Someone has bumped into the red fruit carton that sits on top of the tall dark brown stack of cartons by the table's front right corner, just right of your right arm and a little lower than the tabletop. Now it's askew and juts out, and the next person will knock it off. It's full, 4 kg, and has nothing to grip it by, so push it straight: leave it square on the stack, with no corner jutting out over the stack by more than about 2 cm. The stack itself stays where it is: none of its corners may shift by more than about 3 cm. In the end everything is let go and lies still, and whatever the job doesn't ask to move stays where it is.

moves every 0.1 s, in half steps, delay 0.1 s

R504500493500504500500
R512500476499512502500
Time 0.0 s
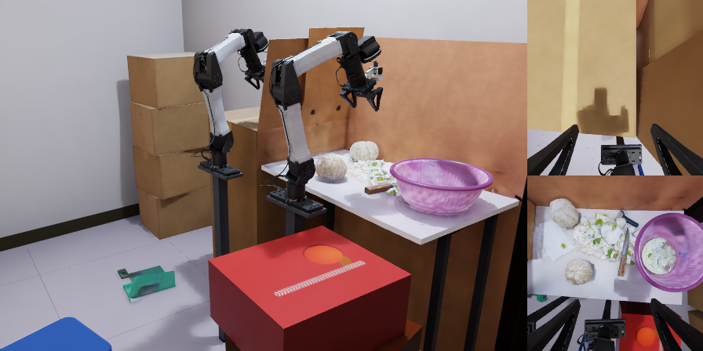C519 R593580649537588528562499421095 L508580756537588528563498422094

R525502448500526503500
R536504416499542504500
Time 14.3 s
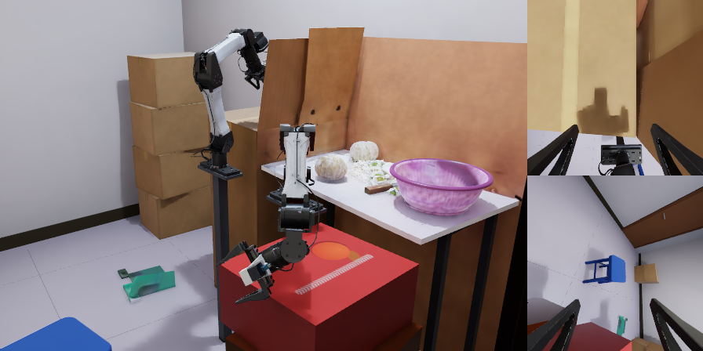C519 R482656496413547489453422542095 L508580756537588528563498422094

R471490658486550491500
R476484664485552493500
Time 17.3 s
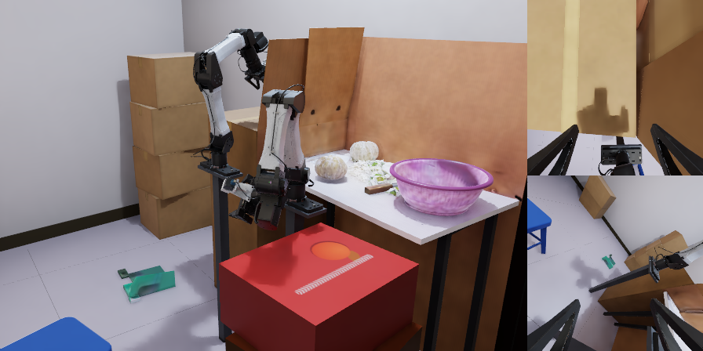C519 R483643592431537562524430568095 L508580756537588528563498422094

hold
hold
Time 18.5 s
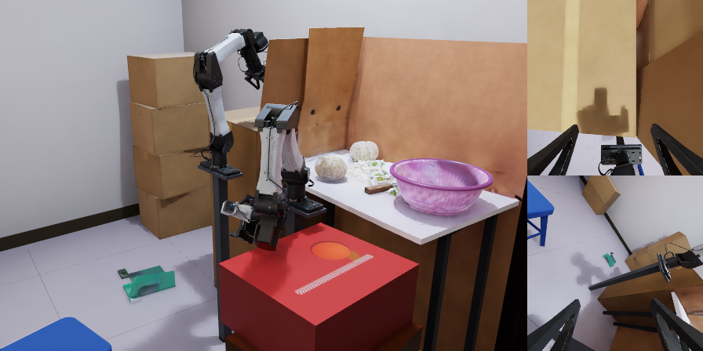C519 R483663591431538562520428566095 L508580756537588528563498422094

R499596486490500497500
R509576471487500500500
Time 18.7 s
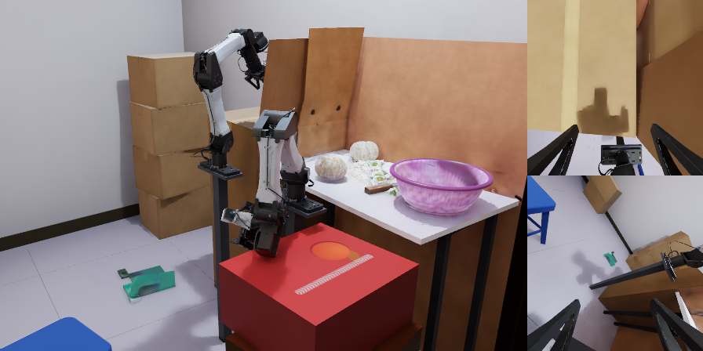C519 R483666591432539562519427566095 L508580756537588528563498422094

R518574456484500500500
R518578440473500504500
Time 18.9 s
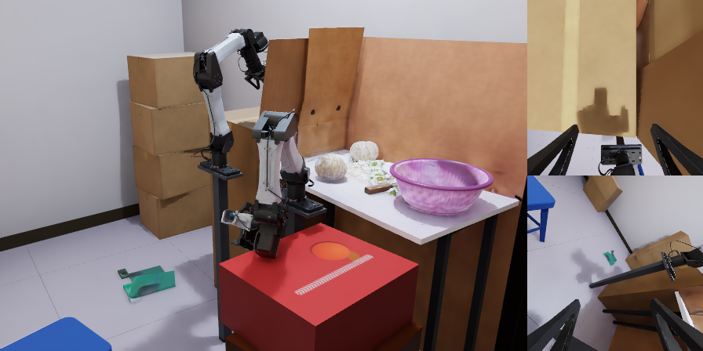C519 R484666591434539564518426564095 L508580756537588528563498422094

R517586423462498508500
R519592414455498507500
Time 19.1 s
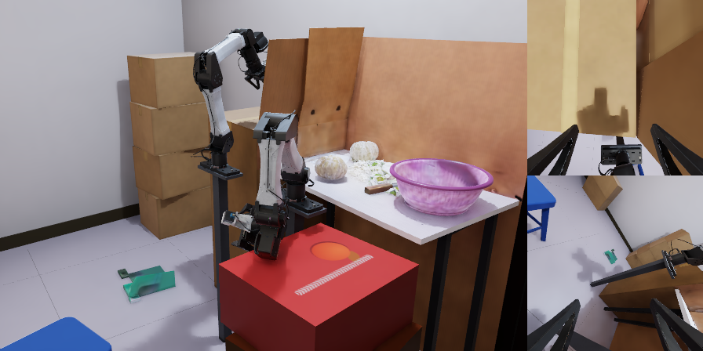C519 R484667587434541563519428567095 L508580756537588528563498422094

R522598401447498508500
R523598384448492506500
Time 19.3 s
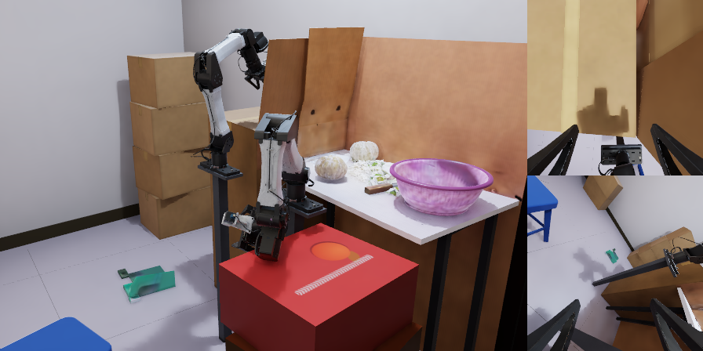C519 R485667586434541563520428567095 L508580756537588528563498422094

R521600396451494506500
R523600387451490503500
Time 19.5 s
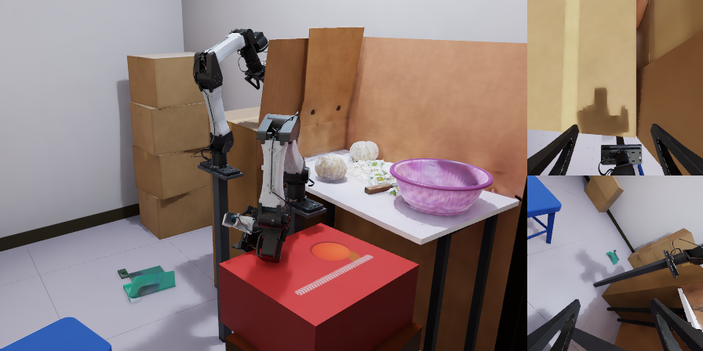C519 R485666583432540562519428567094 L508580756537588528563498422094

R522602401451494503500
R523602384449490505500
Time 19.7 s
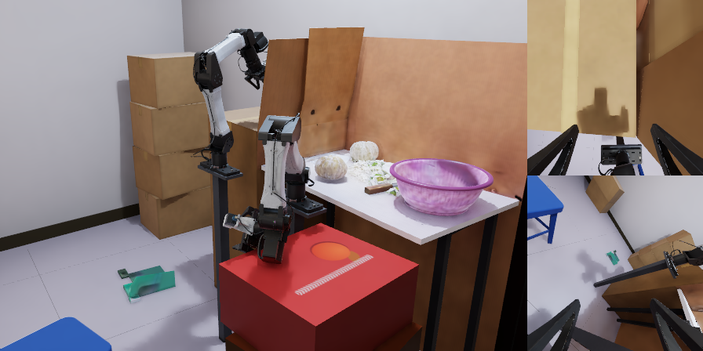C519 R485666582433540562519428567094 L508580756537588528563498422094

R523602384449488505500
R522604386447488505500
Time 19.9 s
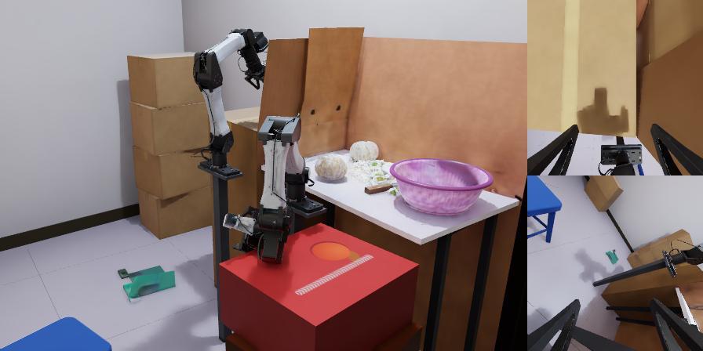C519 R486666581434540563519427566094 L508580756537588528563498422094

R500500500500500500500
R500500500
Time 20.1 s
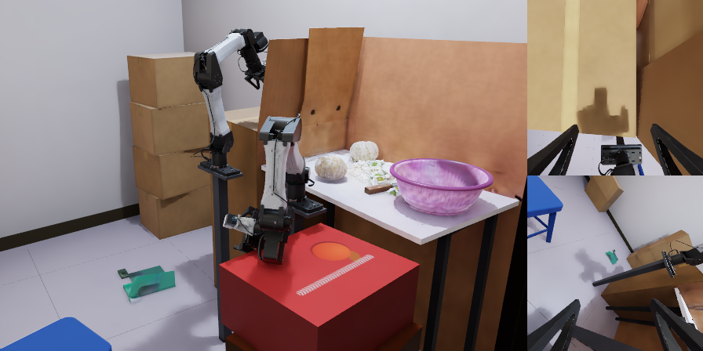C519 R486666581433540563519427566094 L508580756537588528563498422094

R501502498
R501504496
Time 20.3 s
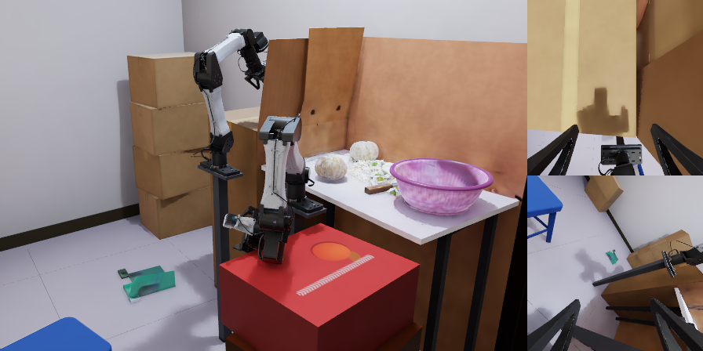C519 R486665581433540563519427566094 L508580756537588528563498422094

R501506496
R487498503491492505490
R477490509482484509490
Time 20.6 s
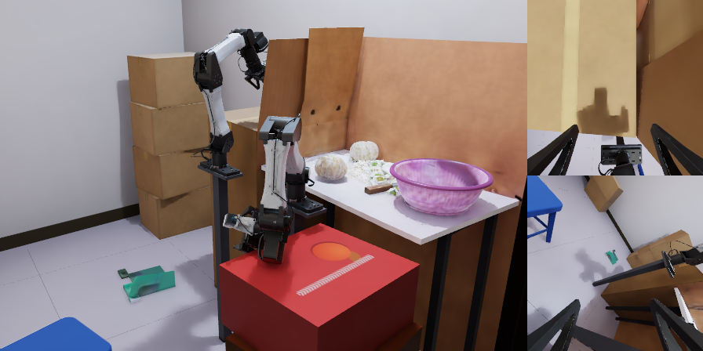C519 R486665581433540563519427566090 L508580756537588528563498422094

R463494514474478512485
R452500502466474516490
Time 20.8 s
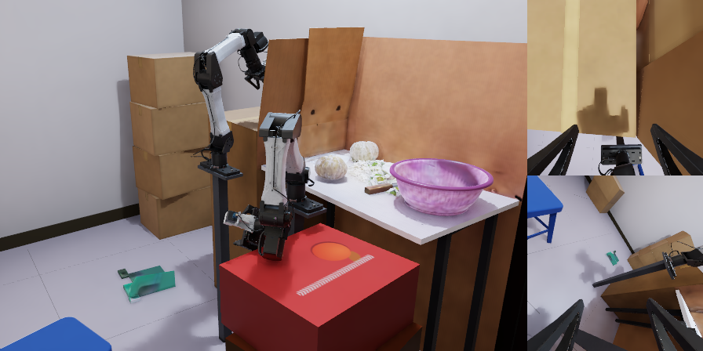C519 R485664586431541560517429568080 L508580756537588528563498422094

R454518475461472522486
R460528457460468524490
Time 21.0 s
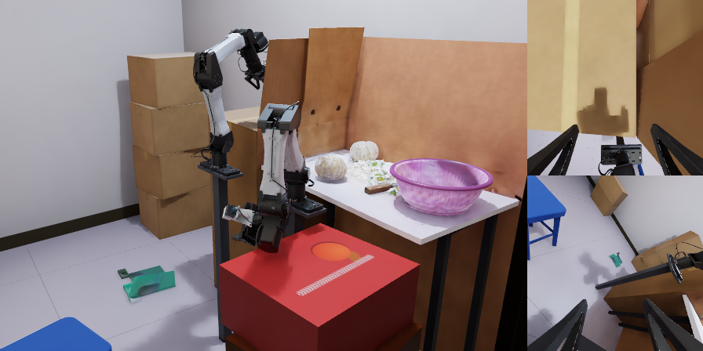C519 R482664589428544553515434574071 L508580756537588528563498422094

R465540445460468527495
R467542442458470525500
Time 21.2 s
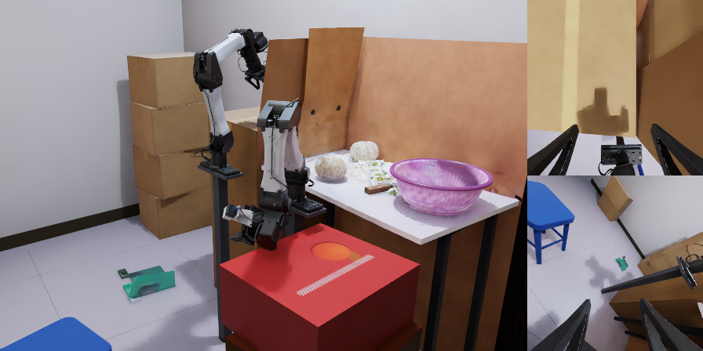C519 R481668589423545545511439579066 L508580756537588528563498422094

R470542439458474525500
R472546443464478525500
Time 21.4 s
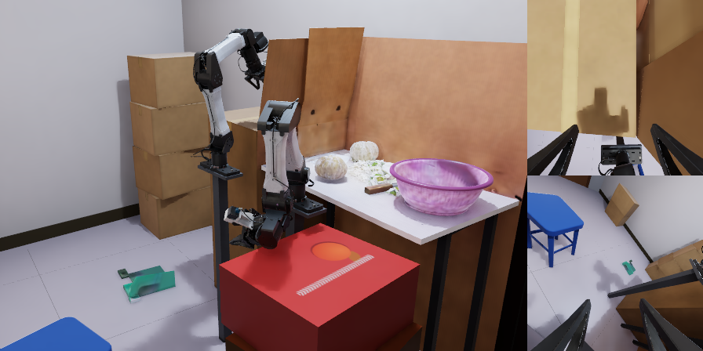C519 R480672587419545536508446584066 L508580756537588528563498422094

R478538451471484520500
R483524452475490518500
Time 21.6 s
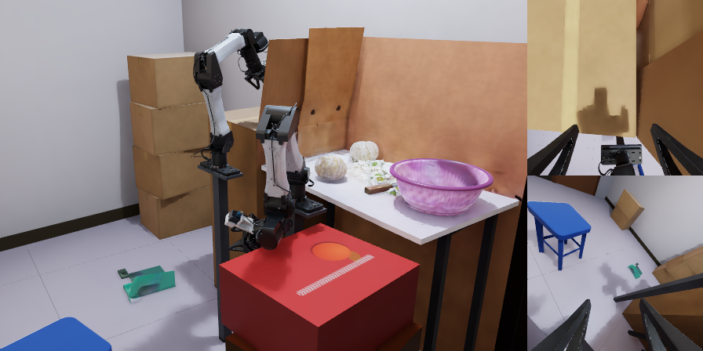C519 R479676586416545531505449586066 L508580756537588528563498422094

R491506448479494516500
R502498450486496514500
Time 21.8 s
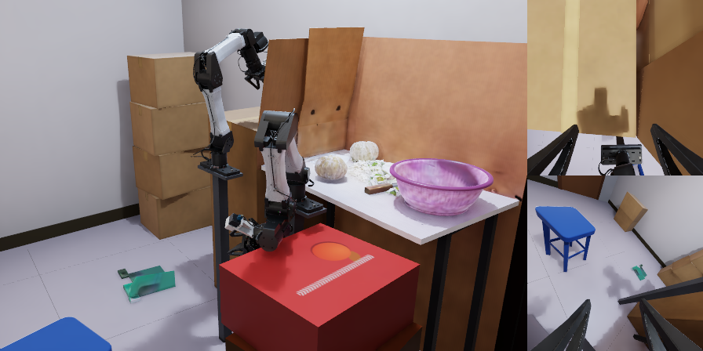C519 R479678583415545528505453588066 L508580756537588528563498422094

R508500434475496511500
R513504425468496507500
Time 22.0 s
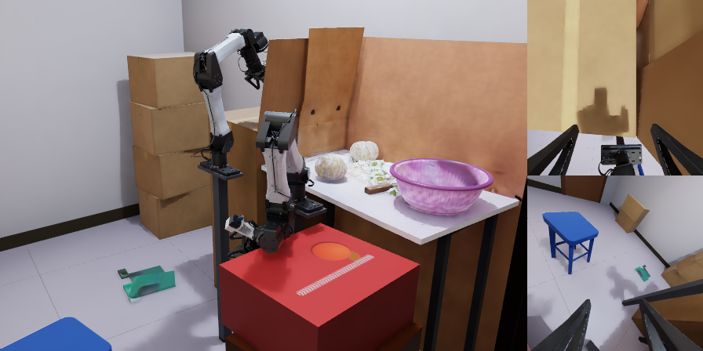C519 R479677579414544526505455589066 L508580756537588528563498422094

R515510409453498503500
R517514382440496500500
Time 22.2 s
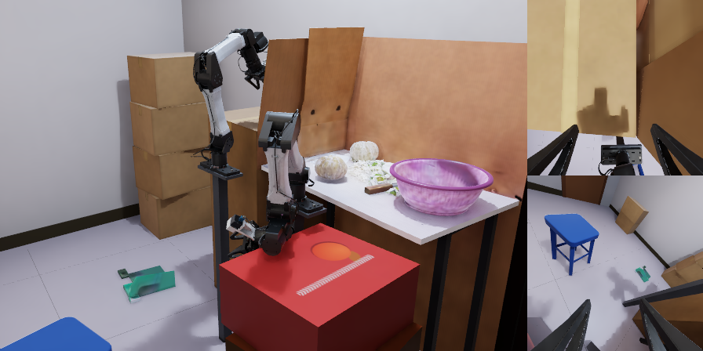C519 R480677579414543527506455589066 L508580756537588528563498422094

R515516378439494499500
R518516359439490499500
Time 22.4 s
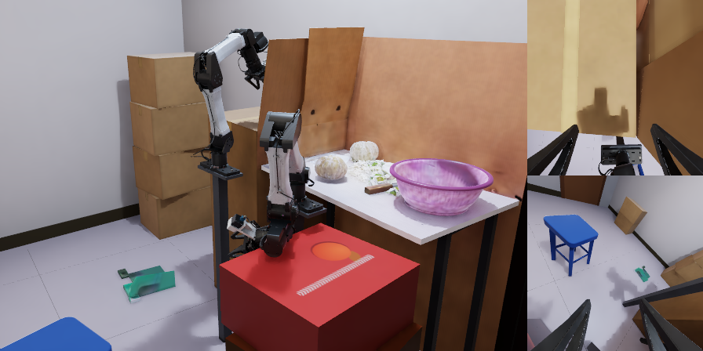C519 R480676579413542527507456590066 L508580756537588528563498422094

R520516343440486497500
R518516349441486496500
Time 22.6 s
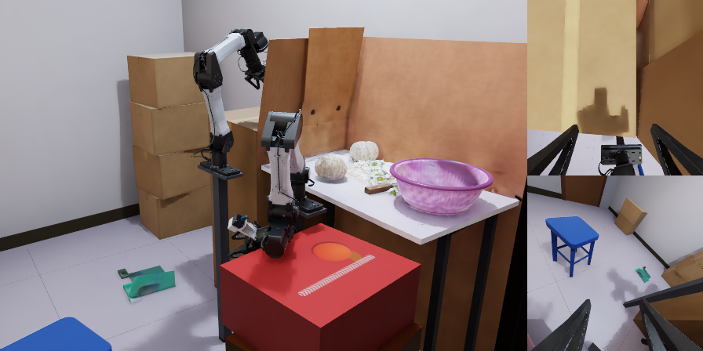C519 R481676576413542526506456590066 L508580756537588528563498422094

R520516343441486496500
R523514340441484496500
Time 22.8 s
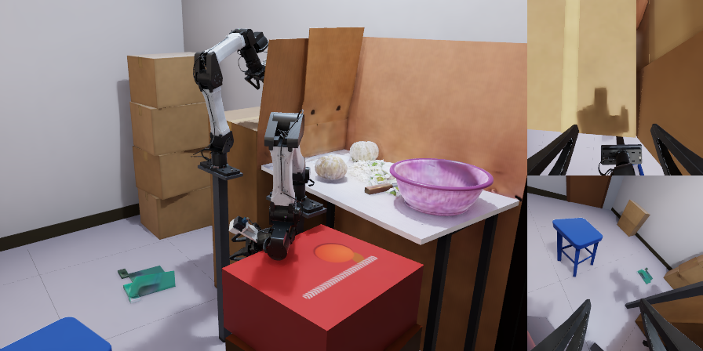C519 R481676572413543523503457590066 L508580756537588528563498422094

R520514353444488495500
R524514346443486494500
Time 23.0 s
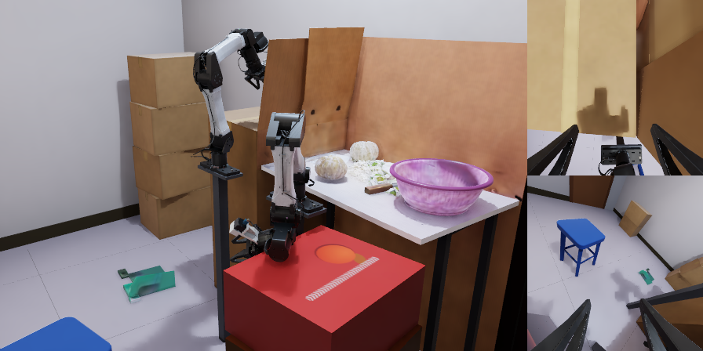C519 R482676569412543522502457590066 L508580756537588528563498422094

R523514359443488494500
R527512348443486494500
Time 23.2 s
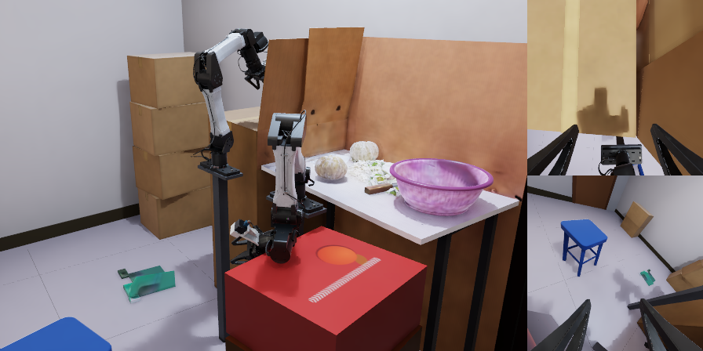C519 R482676567412543521500457590066 L508580756537588528563498422094

R526512358443486494500
R531512349445484494500
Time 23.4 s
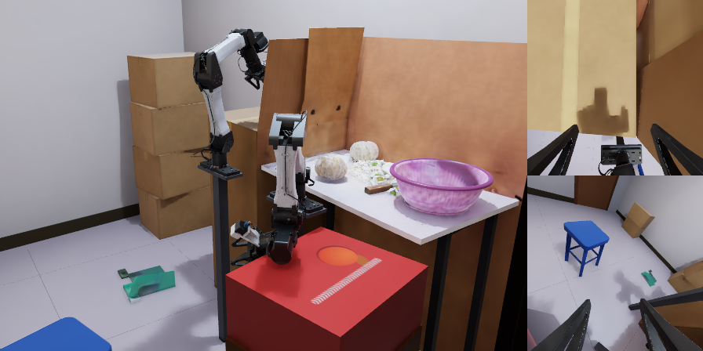C519 R482676564412543519499458591066 L508580756537588528563498422094

R530512359444486493500
R535512347447484492500
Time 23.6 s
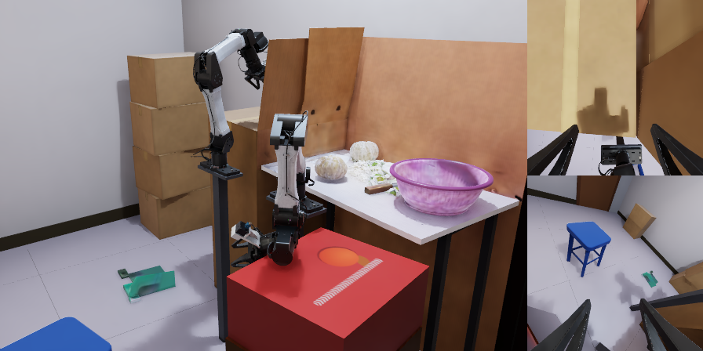C519 R483676563411542518498458591066 L508580756537588528563498422094

R534512355445484491500
R532512363445486491500
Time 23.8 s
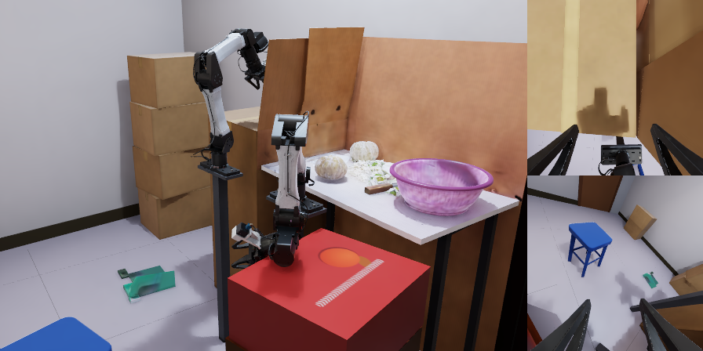C519 R483676560411542517497457590066 L508580756537588528563498422094

R531514375445488491500
R513512412455492494500
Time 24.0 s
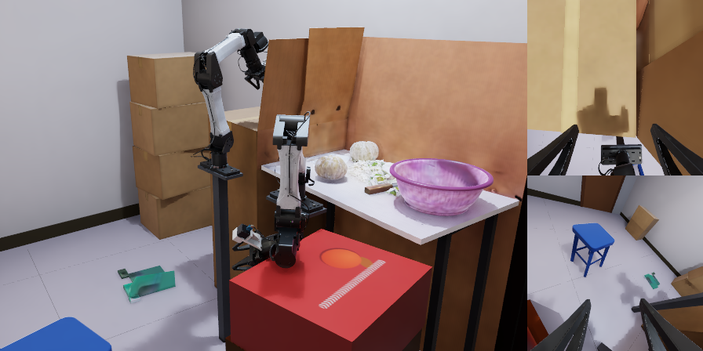C519 R483676558411543516496458591066 L508580756537588528563498422094

R499510442467494499500
R492510457473494498500
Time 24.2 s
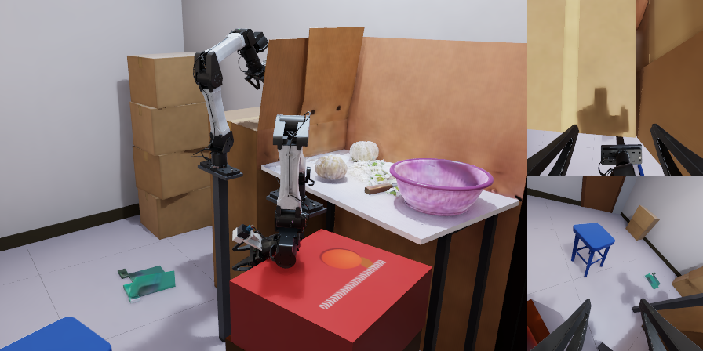C519 R483676558411543515495458591066 L508580756537588528563498422094

R483508486484496500500
R474502515497500503500
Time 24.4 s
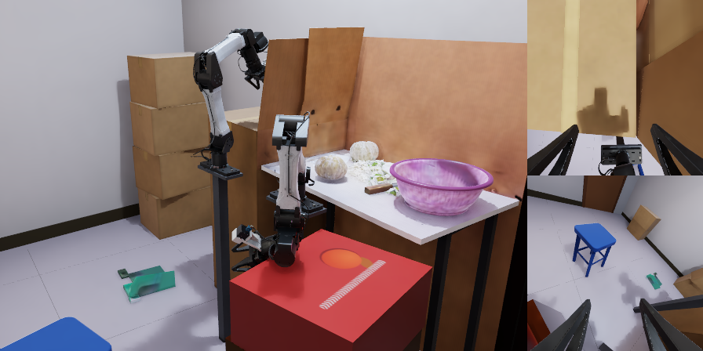C519 R483677558411544513494461592066 L508580756537588528563498422094

R474498525503500505500
R477456512503500505500
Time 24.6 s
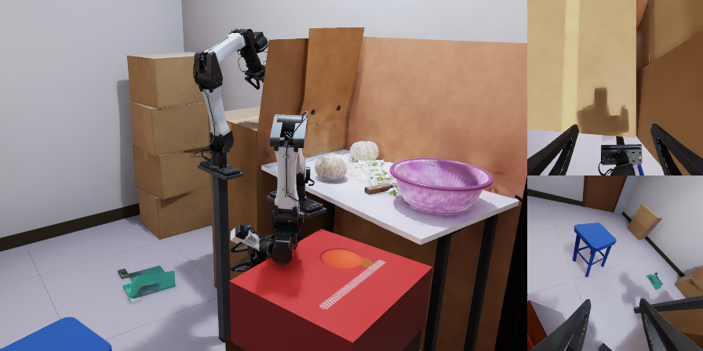C519 R481678562412544516495458590066 L508580756537588528563498422094

R480414489499498507500
R483376473492498509514
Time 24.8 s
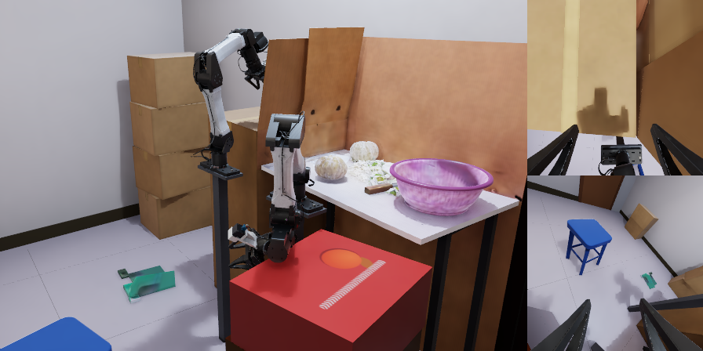C519 R480674564412544517495455589066 L508580756537588528563498422094

R485362480494498508514
R492370506501500506521
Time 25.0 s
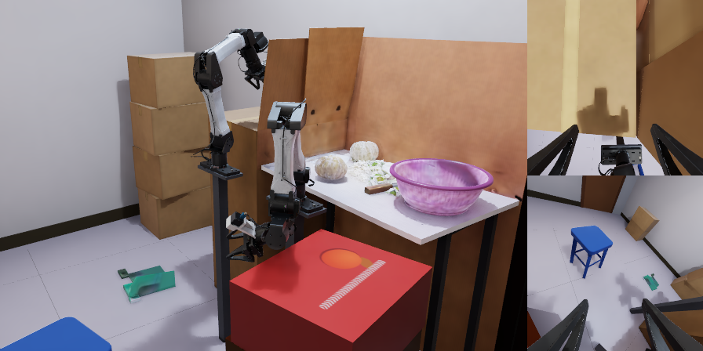C519 R479662560411544514495461592080 L508580756537588528563498422094

R497376526506500505515
R498420524509500505508
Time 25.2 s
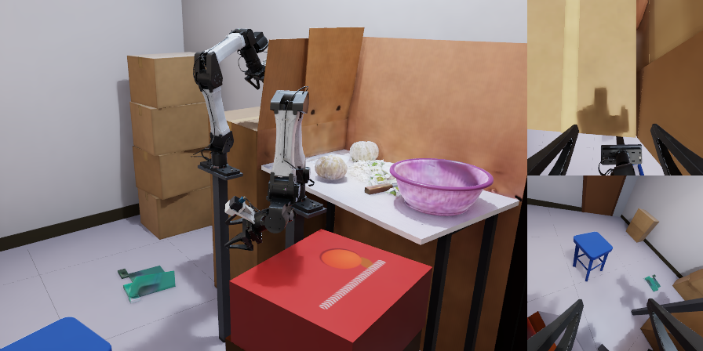C519 R478652561411544514495462592093 L508580756537588528563498422094

R499458517509500505500
R498490509510500503500
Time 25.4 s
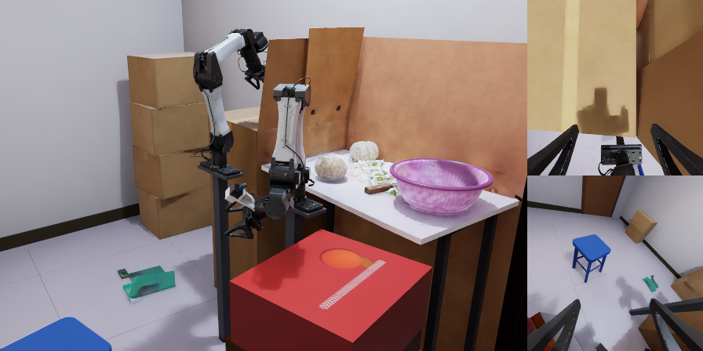C519 R478648563411543514495461592094 L508580756537588528563498422094

R497496503505500504500
R495494496
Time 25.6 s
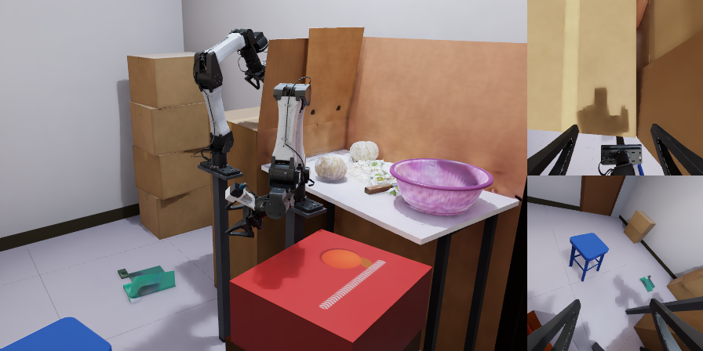C519 R479648564411544516495458590094 L508580756537588528563498422094

R495494493498500506500
R495494493498500506500
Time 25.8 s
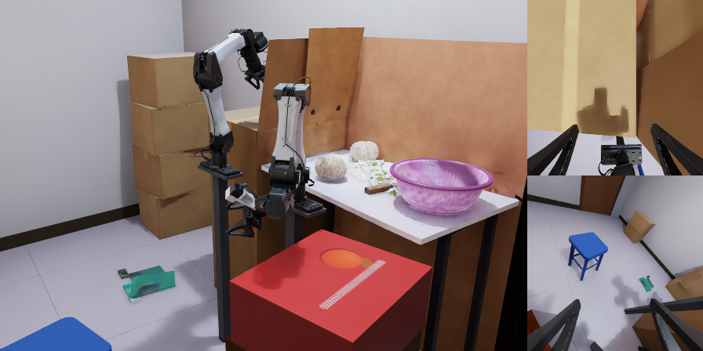C519 R479648564411543516495457590094 L508580756537588528563498422094

R495496493
R498498493
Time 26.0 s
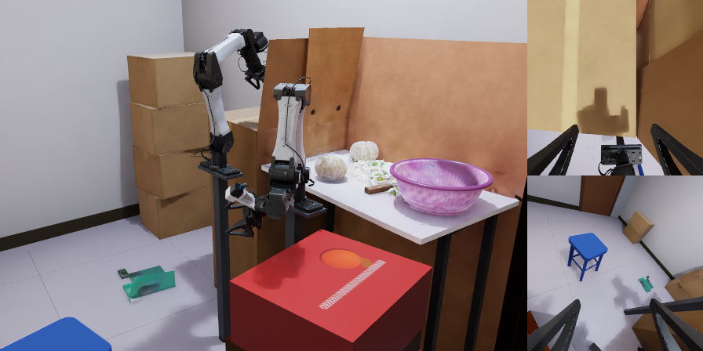C519 R478647564411542516496457590094 L508580756537588528563498422094

R498498493
R499500494
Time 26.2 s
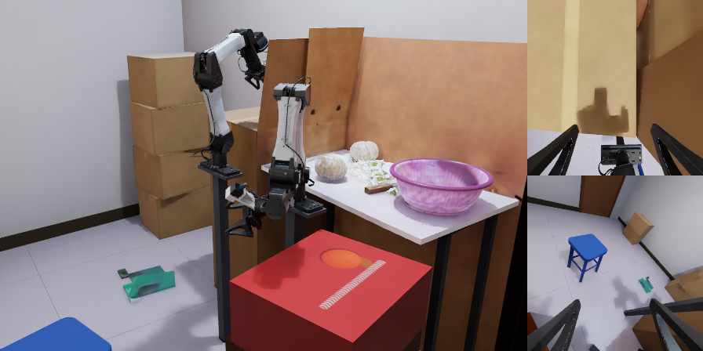C519 R478647564410542516496457590094 L508580756537588528563498422094

R499498494
R499500494
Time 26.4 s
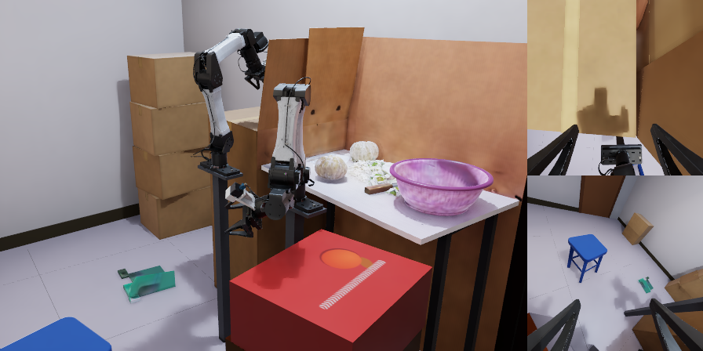C519 R478647564410541516496457590094 L508580756537588528563498422094

R499498494
R498498496
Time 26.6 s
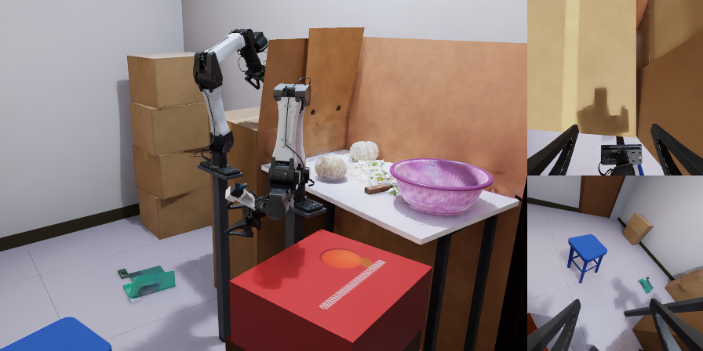C519 R478647564410541516496457590094 L508580756537588528563498422094

R500498497
hold
